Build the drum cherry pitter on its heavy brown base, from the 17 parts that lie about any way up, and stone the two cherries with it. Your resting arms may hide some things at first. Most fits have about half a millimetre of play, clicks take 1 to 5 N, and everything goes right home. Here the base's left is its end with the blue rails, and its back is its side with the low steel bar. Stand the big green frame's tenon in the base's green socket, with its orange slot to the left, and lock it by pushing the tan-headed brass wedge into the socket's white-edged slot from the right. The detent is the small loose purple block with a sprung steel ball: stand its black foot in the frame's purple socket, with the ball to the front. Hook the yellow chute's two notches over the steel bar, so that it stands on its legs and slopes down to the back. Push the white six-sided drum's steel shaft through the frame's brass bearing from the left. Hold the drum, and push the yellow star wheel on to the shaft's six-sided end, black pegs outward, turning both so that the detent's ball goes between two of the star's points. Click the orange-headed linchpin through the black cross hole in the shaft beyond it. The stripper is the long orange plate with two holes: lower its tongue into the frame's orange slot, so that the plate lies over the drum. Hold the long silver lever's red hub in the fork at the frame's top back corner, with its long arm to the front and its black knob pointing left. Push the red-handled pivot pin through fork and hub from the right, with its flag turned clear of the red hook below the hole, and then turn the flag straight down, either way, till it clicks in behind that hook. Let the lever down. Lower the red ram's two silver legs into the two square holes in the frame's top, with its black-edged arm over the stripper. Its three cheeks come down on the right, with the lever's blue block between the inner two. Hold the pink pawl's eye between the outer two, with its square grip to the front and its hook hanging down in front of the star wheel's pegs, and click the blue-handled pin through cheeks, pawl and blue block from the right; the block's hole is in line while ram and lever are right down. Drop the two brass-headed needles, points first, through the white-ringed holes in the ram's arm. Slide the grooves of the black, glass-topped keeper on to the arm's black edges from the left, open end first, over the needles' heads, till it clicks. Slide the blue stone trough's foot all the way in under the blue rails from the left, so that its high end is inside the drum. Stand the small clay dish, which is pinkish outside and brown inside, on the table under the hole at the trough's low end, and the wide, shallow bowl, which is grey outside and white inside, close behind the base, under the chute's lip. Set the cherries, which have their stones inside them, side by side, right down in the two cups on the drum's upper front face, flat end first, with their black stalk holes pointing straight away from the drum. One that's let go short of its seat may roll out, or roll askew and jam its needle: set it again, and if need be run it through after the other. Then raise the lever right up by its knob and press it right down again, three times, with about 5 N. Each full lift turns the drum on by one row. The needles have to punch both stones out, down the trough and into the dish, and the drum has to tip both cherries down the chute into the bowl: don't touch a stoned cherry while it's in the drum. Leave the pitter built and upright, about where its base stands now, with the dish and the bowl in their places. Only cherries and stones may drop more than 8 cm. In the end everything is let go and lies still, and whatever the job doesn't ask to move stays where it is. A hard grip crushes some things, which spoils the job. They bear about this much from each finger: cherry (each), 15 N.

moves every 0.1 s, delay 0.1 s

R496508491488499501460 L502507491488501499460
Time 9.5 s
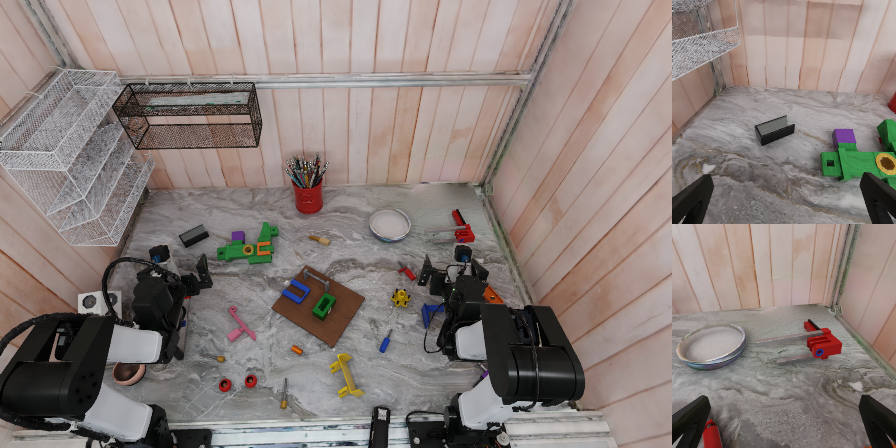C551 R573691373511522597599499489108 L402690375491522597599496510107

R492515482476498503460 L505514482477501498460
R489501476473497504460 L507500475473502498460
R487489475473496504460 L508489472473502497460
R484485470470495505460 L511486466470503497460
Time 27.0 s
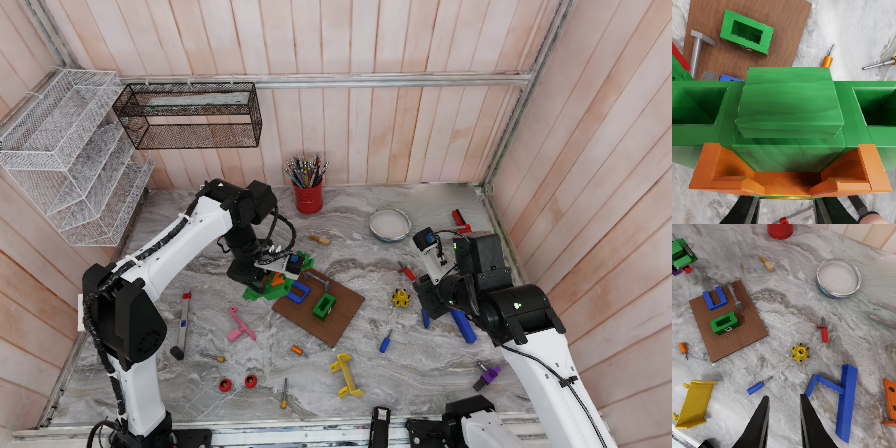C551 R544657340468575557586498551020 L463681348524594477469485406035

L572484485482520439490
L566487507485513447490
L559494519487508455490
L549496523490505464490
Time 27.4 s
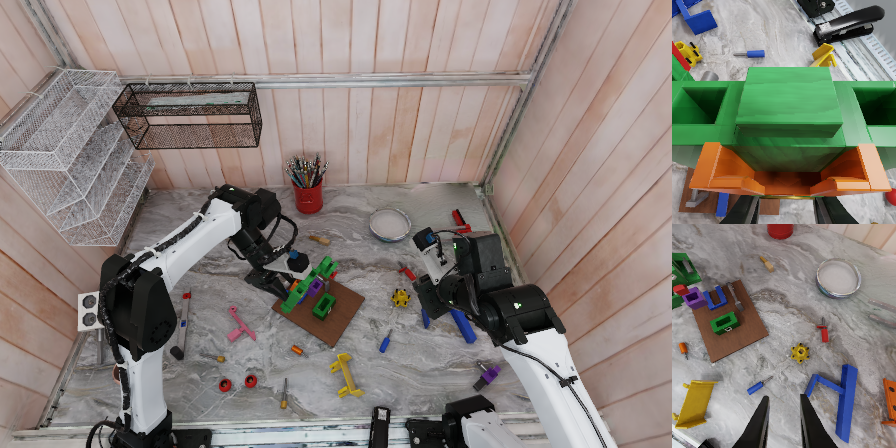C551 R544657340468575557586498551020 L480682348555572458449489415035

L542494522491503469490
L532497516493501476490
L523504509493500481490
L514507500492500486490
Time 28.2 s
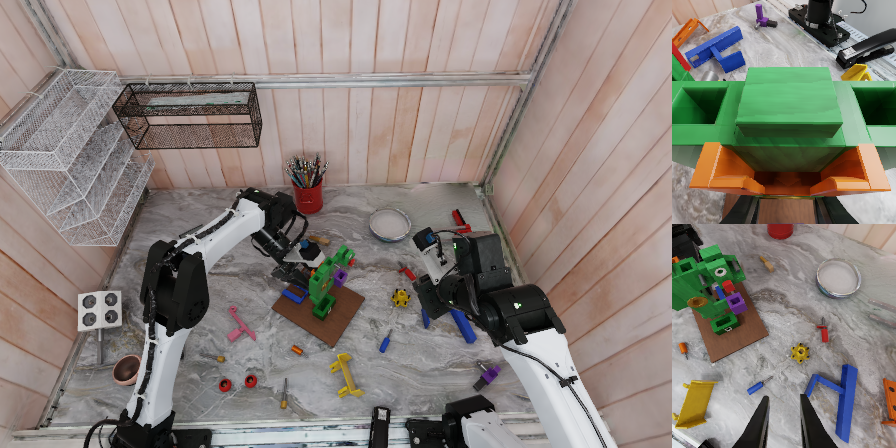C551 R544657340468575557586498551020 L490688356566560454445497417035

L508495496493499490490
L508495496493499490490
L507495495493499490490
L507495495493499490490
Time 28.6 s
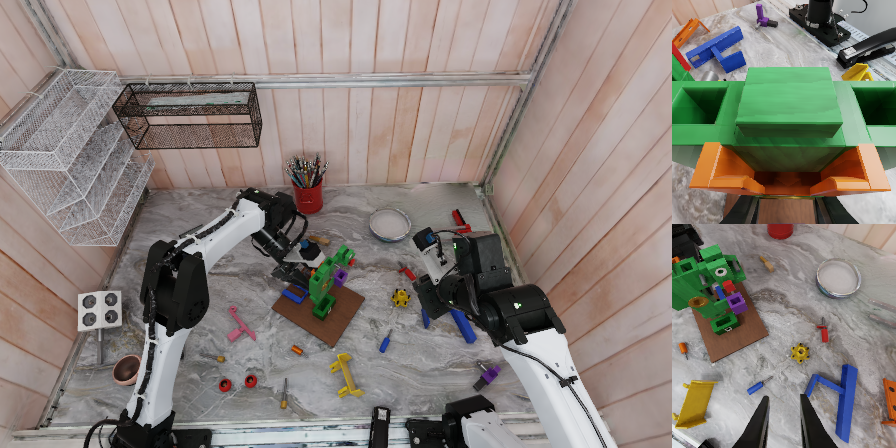C551 R544657340468575557586498551020 L490688356566560454445498417035

L507495495493499491490
L507495495492499491490
L507495495493499491490
L507495495492499491490
L507495495493499491490
L507495495492499491490
L507495495492499491490
L507495495492499491490
L507494495493499491490
L507495495492499491490
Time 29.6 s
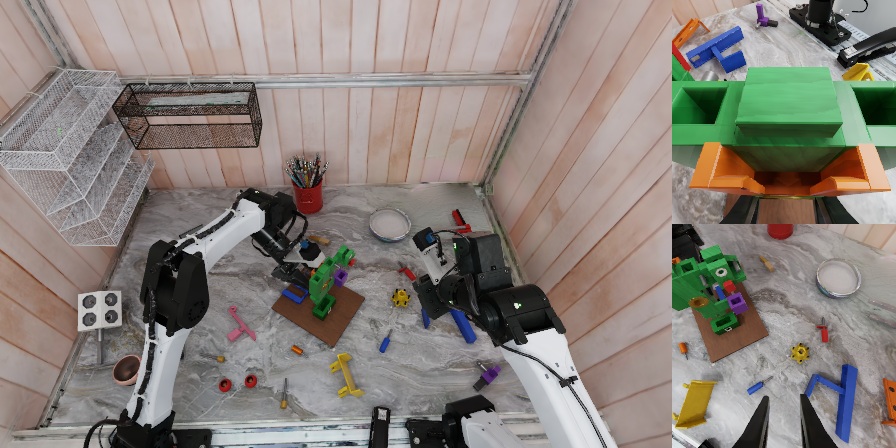C551 R544657340468575557586498551020 L490688356566559454445498417035

L507495495493499491490
L506496495493499492490
L506496495493499492490
L506496496493499492490
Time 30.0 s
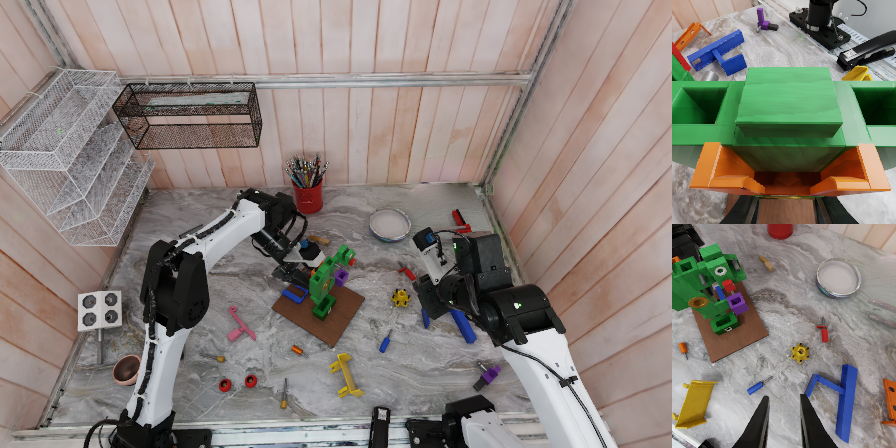C551 R544657340468575557586498551020 L490688356567558454445498417035

L506496496493499492490
L505496496493499493490
L505496496493499493490
L505496496493499493490
L505496496493499493490
L505499496494499493490
L505501496494499493490
L505504496495499493490
L506503497495499493490
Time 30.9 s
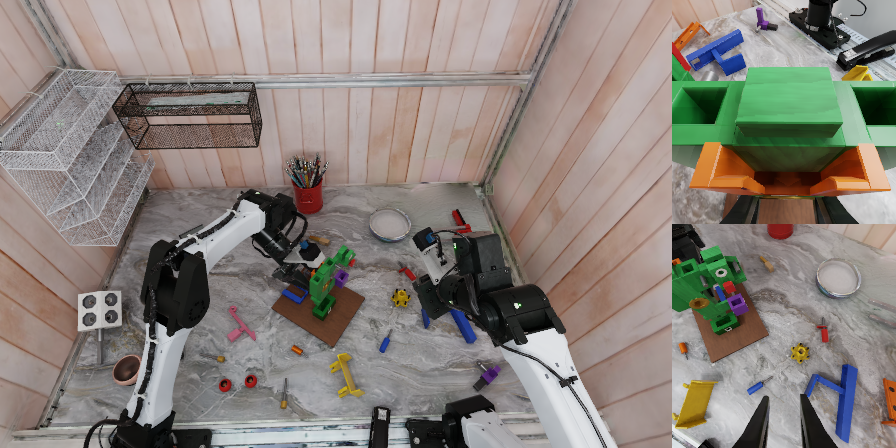C551 R544657340468575557586498551020 L490689355567558454445497417035

L506500497496499493490
L506497498496499493490
L505497497495499493490
L505496496495499493490
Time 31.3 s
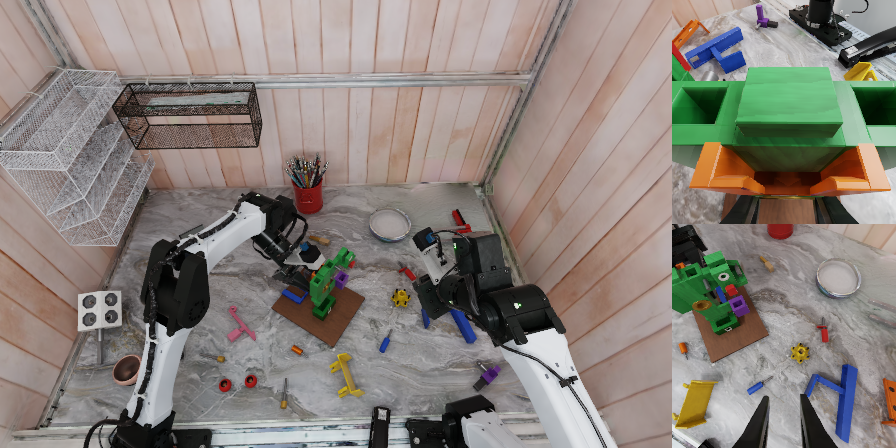C551 R544657340468575557586498551020 L490690356567558454445498417035

L505496496495499493490
L505496496495499493490
L505495496495499493490
L505494496495499493490
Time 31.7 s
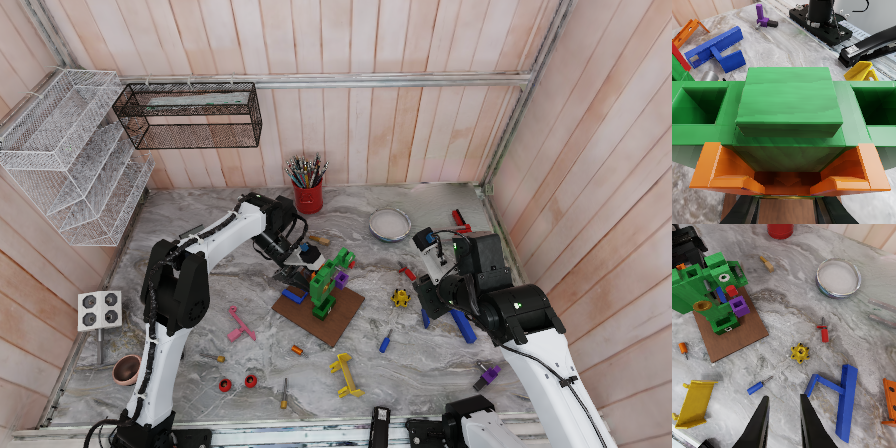C551 R544657340468575557586498551020 L490691355567558454445498417035

L505494497495499494490
L505493498496499494490
L504494499497499495490
L504494499497499495490
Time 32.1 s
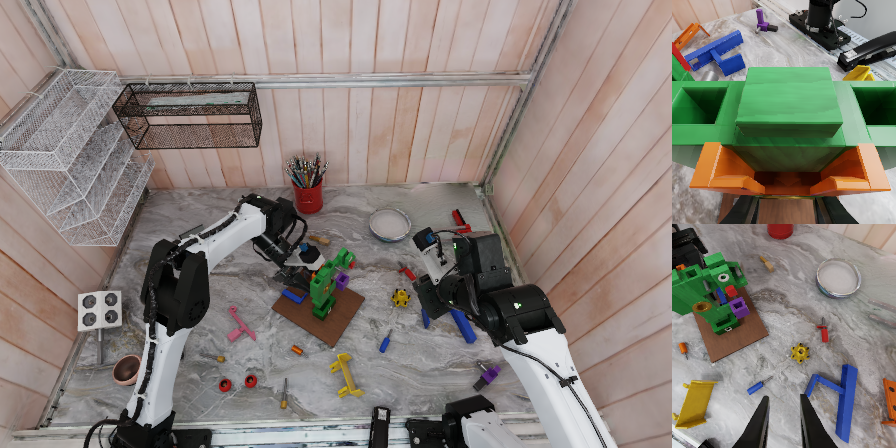C551 R544657340468575557586498551020 L491690355568556453445498417035

L503495499497499495490
L504495499497499495490
L503495499497499496490
L503495499497499496490
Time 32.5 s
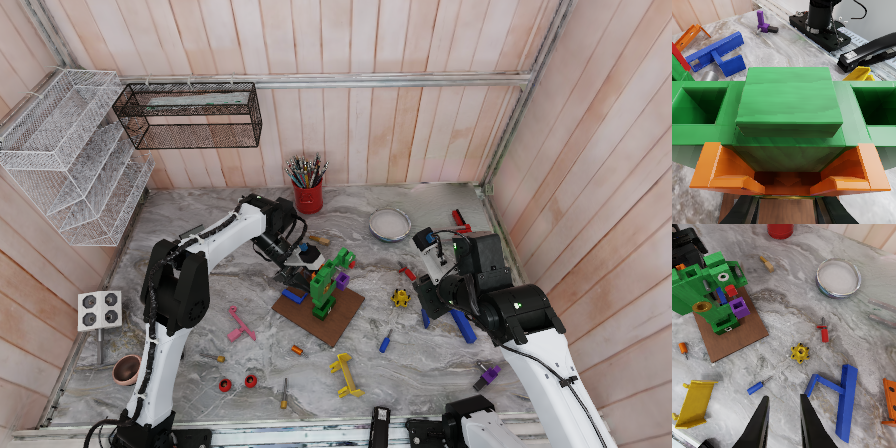C551 R544657340468575557586498551020 L491690355569556453445498417035

L503495499497499496490
L503495499497499496490
L503495499497499496490
L503495499497499496490
L503496499497500496490
L502497499498500497490
hold
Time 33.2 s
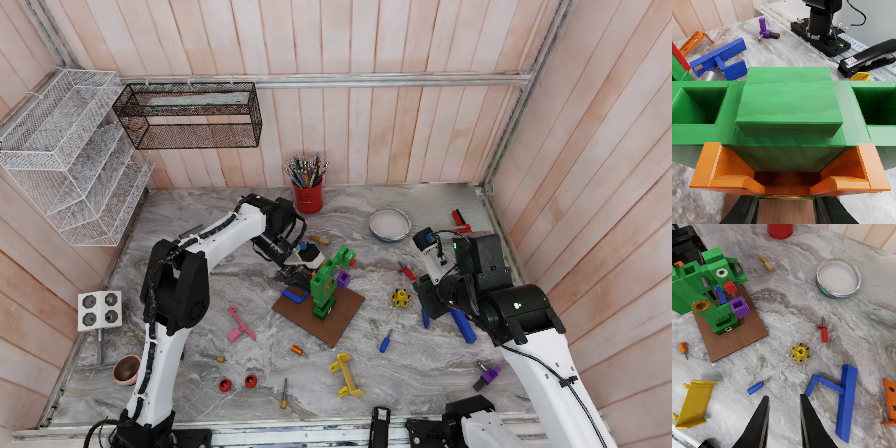C551 R544657340468575557586498551020 L492689355571553453445498416035

hold
hold
hold
hold
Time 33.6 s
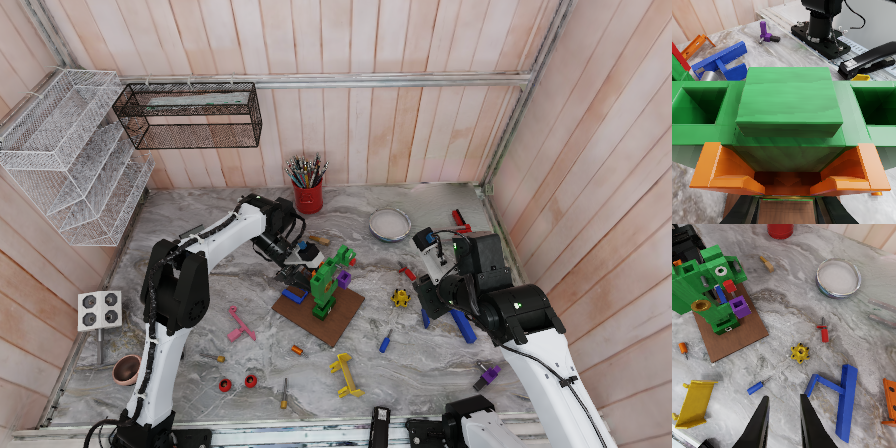C551 R544657340468575557586498551020 L492689355571552453445499416035

hold
hold
hold
hold
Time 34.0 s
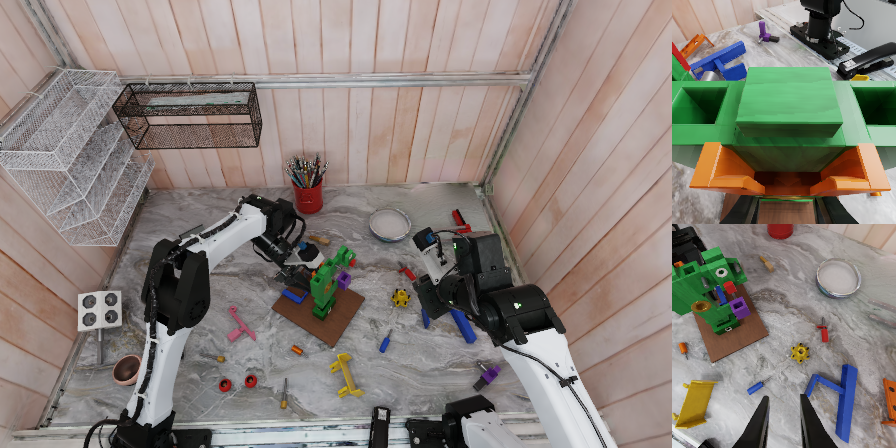C551 R544657340468575557586498551020 L492689354571552452445498416035

hold
L500502500
L500505501
L500508501
L500509501
L500508501
L500507500
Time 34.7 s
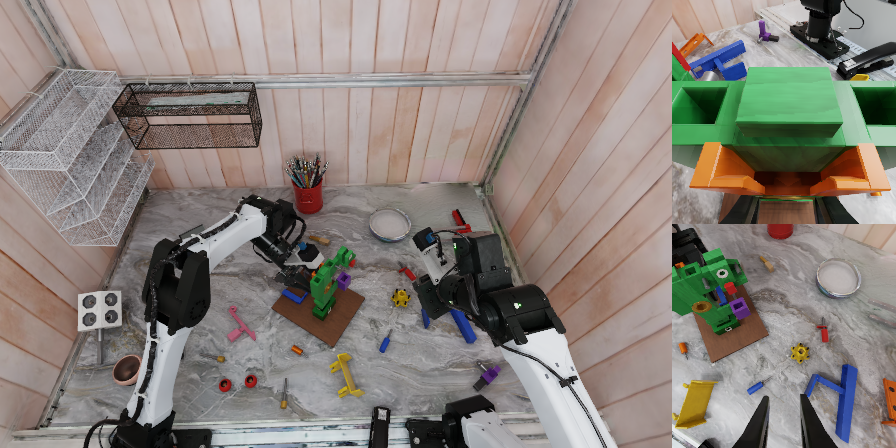C551 R544657340468575557586498551020 L491690355571551452445497416035

L500505500
L500505500
L500504500
L500504500
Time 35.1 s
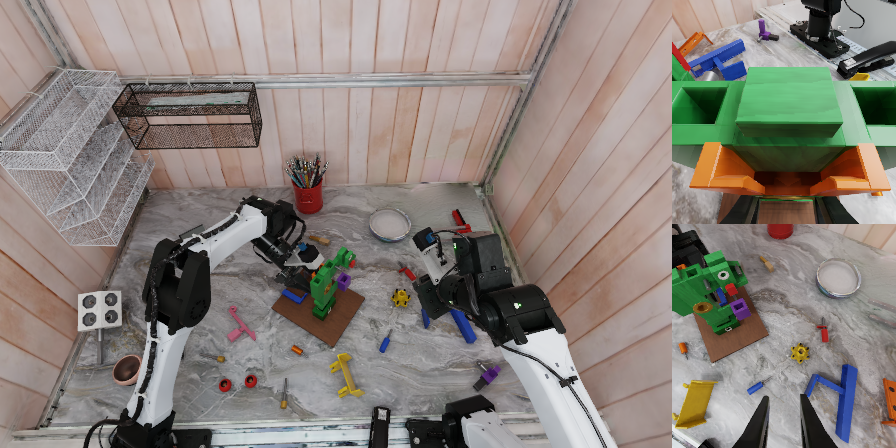C551 R544657340468575557586498551020 L491691355571551452445497416035

L500504500
L500504500
L500504500
L500503500
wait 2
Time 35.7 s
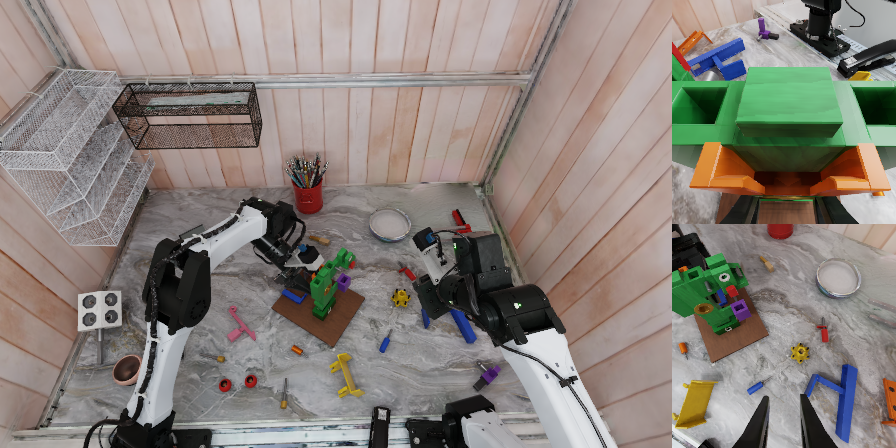C551 R544657340468575557586498551020 L491692354571551452445497416035

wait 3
L500501500
hold
hold
L499503500500500502490
L499506500
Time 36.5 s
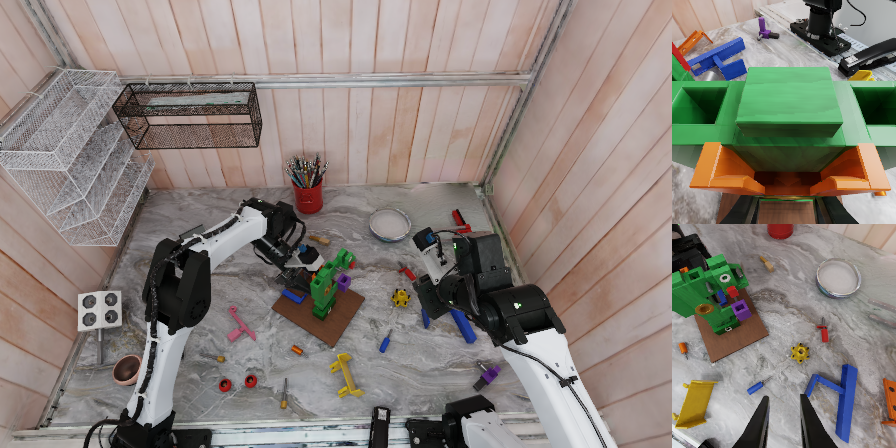C551 R544657340468575557586498551020 L492692355571551452445498416035

L498507500501500503490
L497510500501500504490
L497511500501500505490
L496512500501500506490
L495513501501501507490
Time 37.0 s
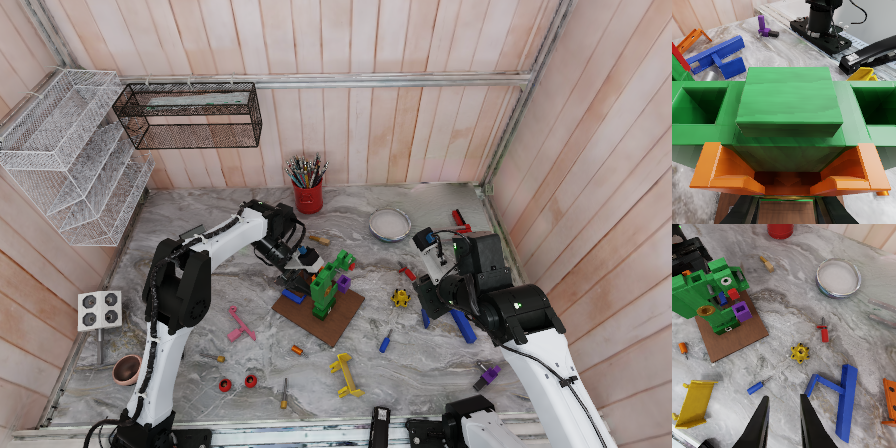C551 R544657340468575557586498551020 L491693354571551452445498416035

L495512501501501507490
L495511501501501507490
L500500500500500500490
hold
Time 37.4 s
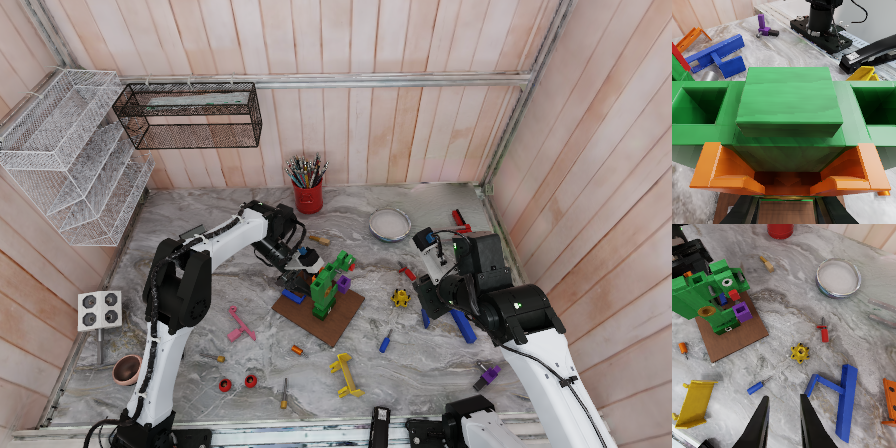C551 R544657340468575557586498551020 L491694354571551452445498416035

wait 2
L499504500
L499507500500500502490
L499507500
L499509500
L498511501500500503490
L498512501500500503490
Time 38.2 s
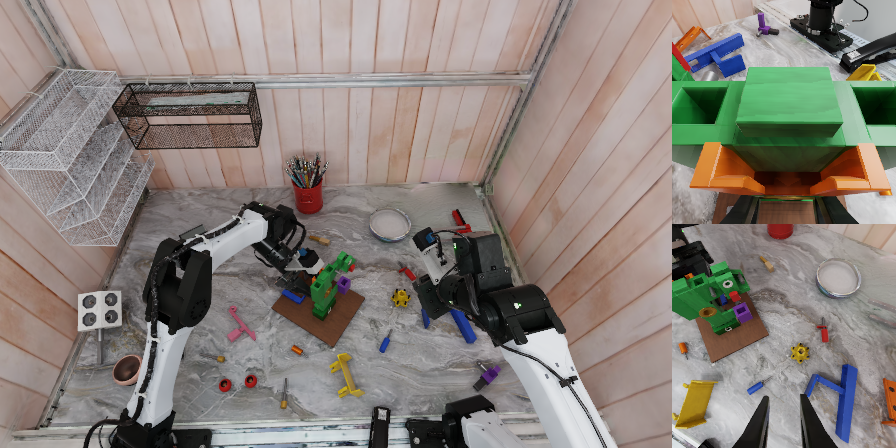C551 R544657340468575557586498551020 L491695354571551452445498416035

L498513501500500503490
L498515500500500503490
L498514500500500503490
L497515501501500504490
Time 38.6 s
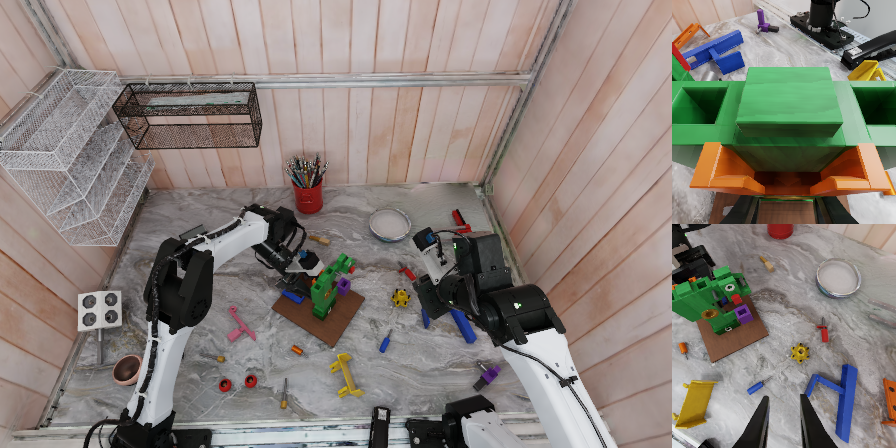C551 R544657340468575557586498551020 L491697354571551452445498416035

L496515501500500505490
L496513501500500505490
L495516501501500506490
L494519500501501508490
L494519500501501508490
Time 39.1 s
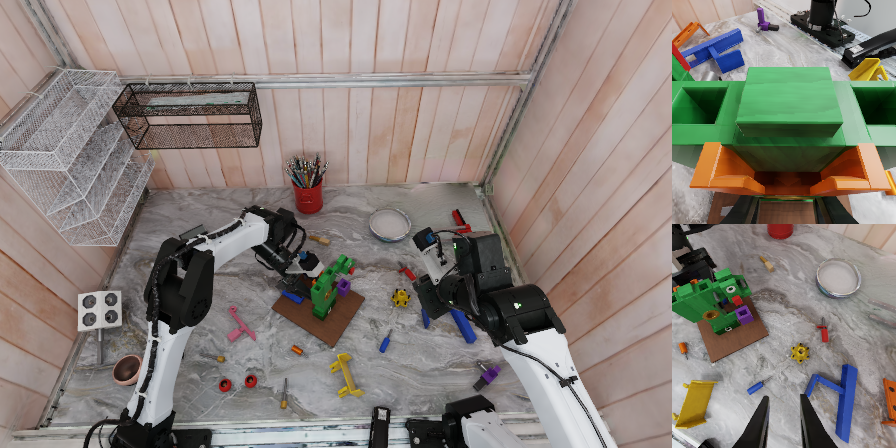C551 R544657340468575557586498551020 L491698354572551452446498416035

L493521500501501509490
L492524500502501510490
L492524500502501510490
L491527500502502511490
L500500500500500500490
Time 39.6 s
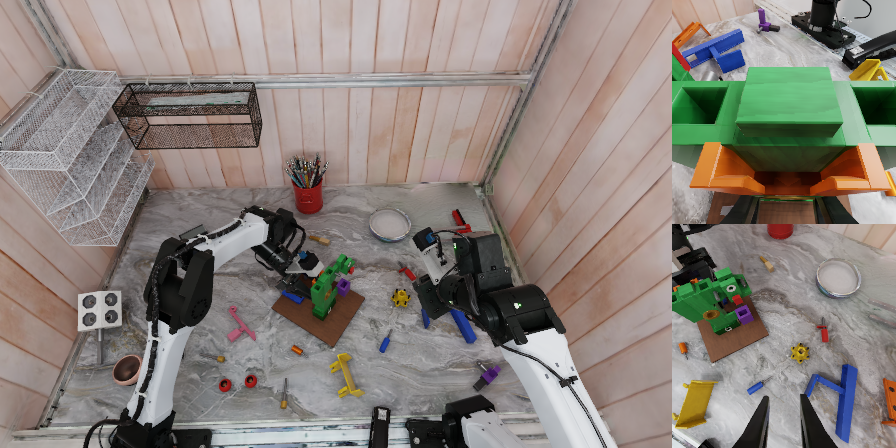C551 R544657340468575557586498551020 L491698355572551452446498416035

hold
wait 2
R492498513502496500500 L499500499500501501514
R485496526504493499500 L497499498499501501511
R473500543505488498516 L488494502499501502509
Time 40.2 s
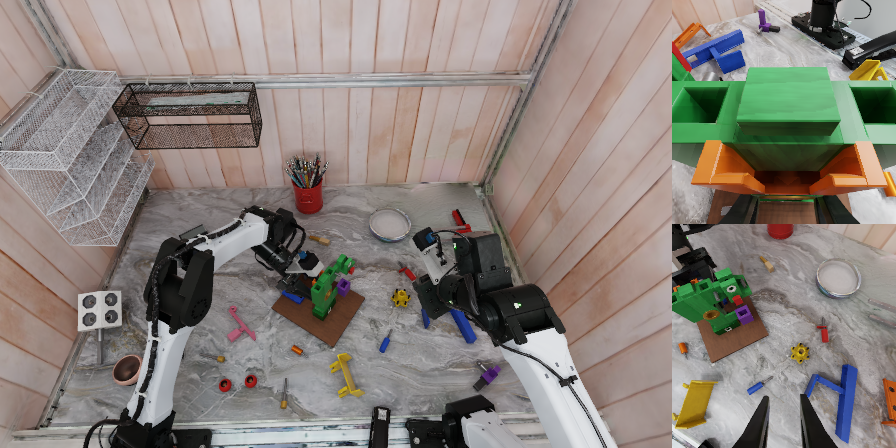C551 R543658341468576557585498552020 L492697354573550452446499416046

R463503555505484498516 L478490506499501504500
R457508562505481498509 L466486510499497509500
R456512564505480499500 L457487510497494515500
R456514563506480500500 L446486503496484525500
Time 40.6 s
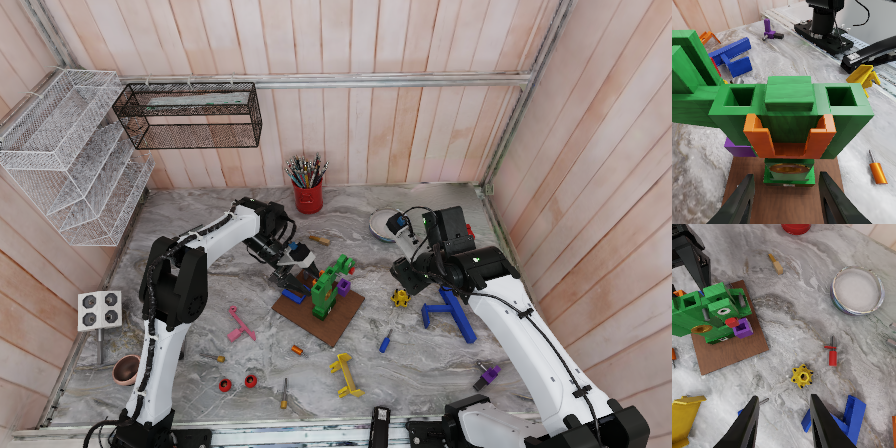C551 R533666358464580547577497564035 L485693358574549455450497414046

R455517562506480500500 L438478497499476534500
R456523559505480500500 L433465488501467537500
R456526558504480500500 L434459489504461538500
R458529553502482501500 L436466490503454534500
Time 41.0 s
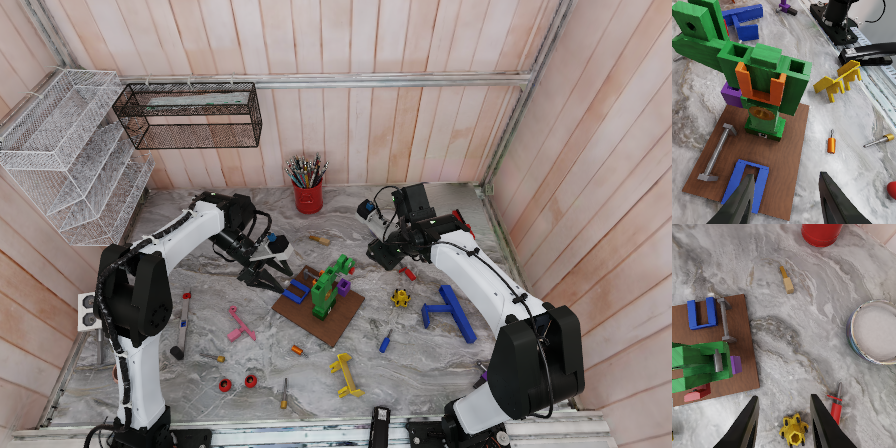C551 R521677377459582539565497576035 L467680354570566472476485404046

R459530549501483501500 L438474492502449531500
R462529542501484501500 L441482492501445526500
R464529538500485501500 L443482494503444521500
R466528534500486501500 L446483496505444516500
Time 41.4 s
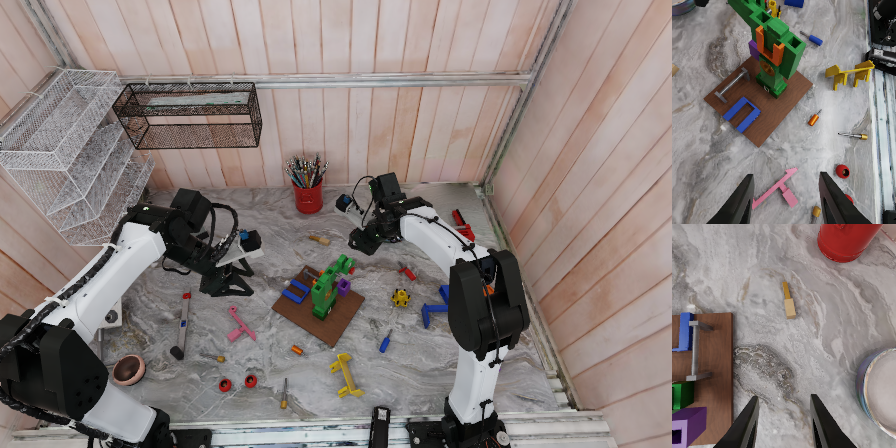C551 R511689392455583532555497584035 L451669345560580502525484404046

R468528530499487501500 L447483498507444512500
R471527525499489501500 L450486501508447508500
R473526521498491501500 L452488502509450505500
R476525515498493501500 L455490505510455503500
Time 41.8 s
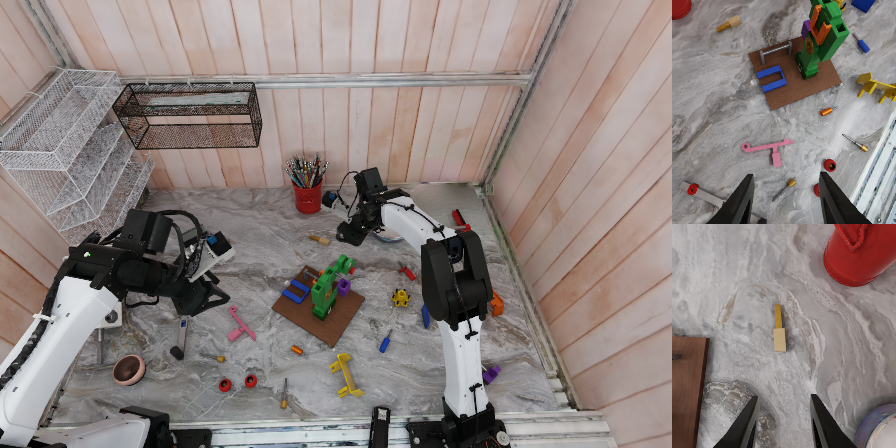C551 R504697404453583529547496588035 L439664338549582531565490424046

R477525511498494501500 L458491506510459501500
R481522503498495501500 L464491507511466501500
R482518500498496501500 L470491507511473501500
R486511498499497502500 L477492510509481503500
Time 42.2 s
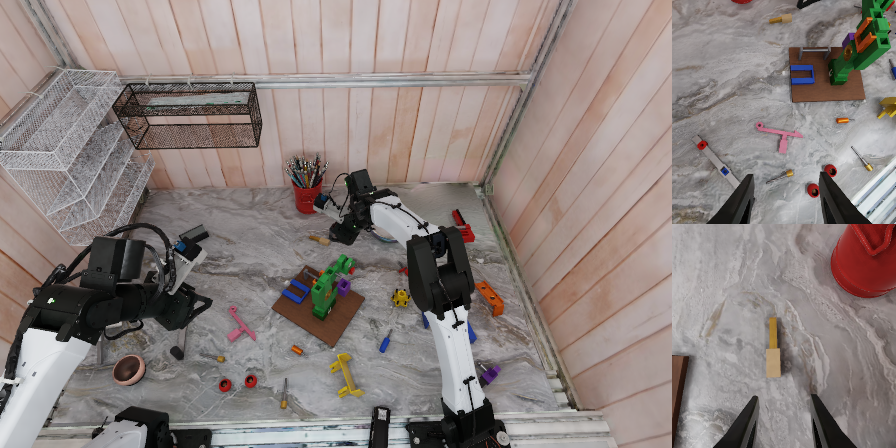C551 R499704406452584526545498589035 L431662334540578547583490445046

R489506500499497502500 L481493514508485504500
R491504501499498502500 L484495516507489505500
R493505500 L485495515507490505500
R493506499499498502500 L486496515506491506500
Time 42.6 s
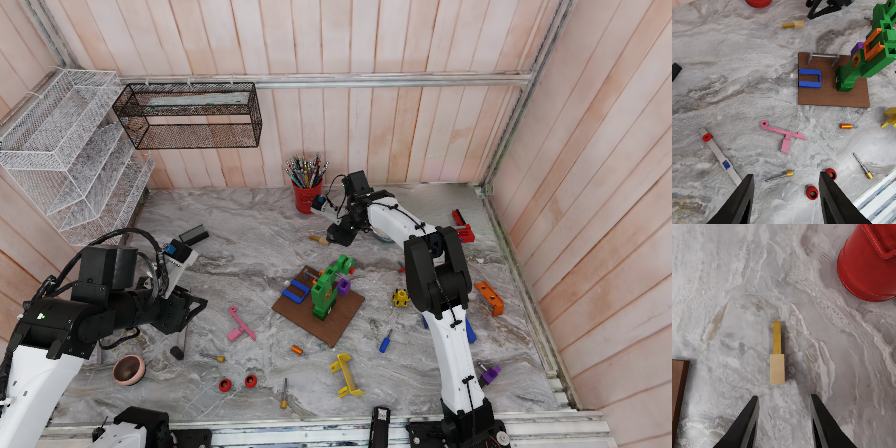C551 R498703407452584527544497590035 L430662333539577550586490449046

R493507498498498502500 L486495515506491506500
R493507498498498501500 L486495515506491506500
R494507498498498501500 L486495514506492505500
R494507498498498501500 L487494514507492505500
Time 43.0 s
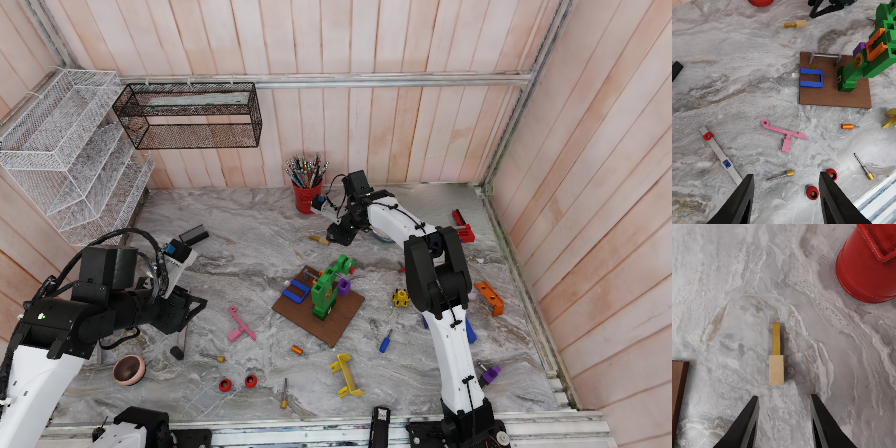C551 R498703407452583527544497590035 L430662333538577551586490450046

R494507498498498501500 L487494514507492505500
R494507498498498501500 L488495514506493505500
R494507498498498501500 L488495514506493506500
R494506498498498501500 L488495514506493506500
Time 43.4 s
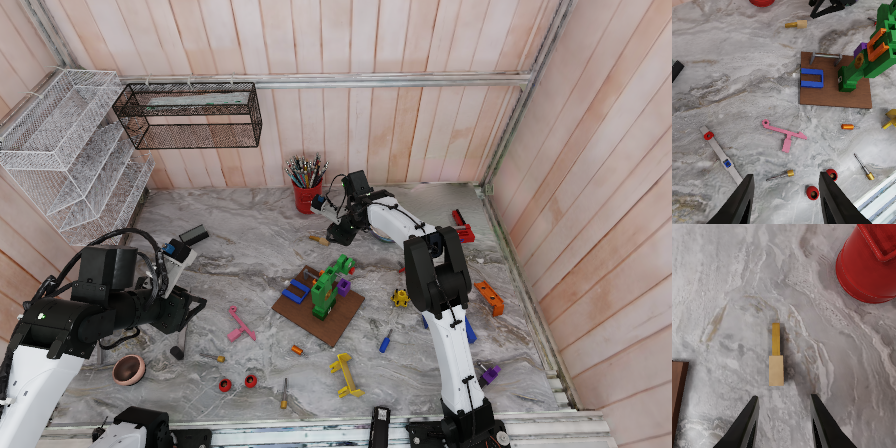C551 R498704407452583526544497590035 L430662333538577551586490450046

R495505497 L488494514507493505500
R496502497 L488494514507493505500
R498500498 L488494514507493505500
R499500498 L488495514506493506500
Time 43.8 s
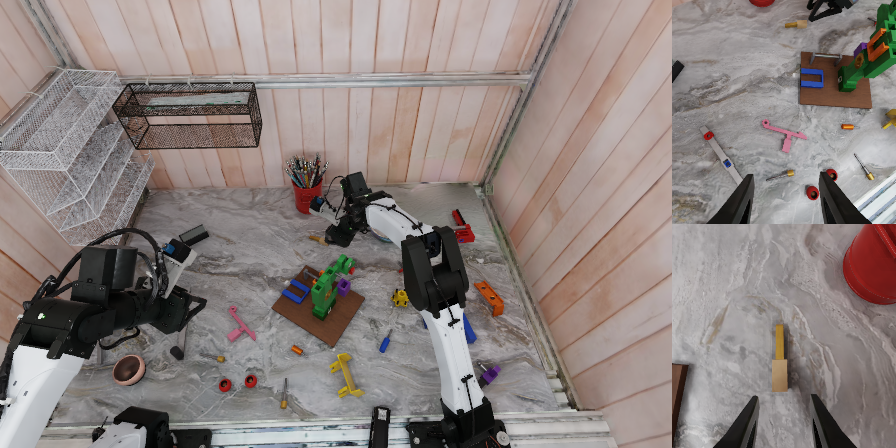C551 R497705407451583525543498590035 L430662333538577551586490450046

L488495514506493506500
L488495514506493505500
L487494514507493505500
L488494514507493505500
L488494514507493505500
L488495514506493505500
L488495514506493506500
L488495514506493506500
R496506502 L488494514507493505500
R492512505 L488494514507493505500
R490515507501500501500 L488494514507493505500
R492514506 L488495514506493506500
